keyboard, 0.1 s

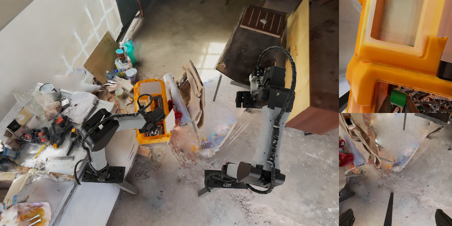R 325 676 416, 3 87 49, 100 -1 -4, 93. L -145 997 444, -16 92 37, 94 3 33, 18. Camera 1000, -1 88 47, 100 1 0

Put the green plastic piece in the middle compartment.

L> r7 w1 x4
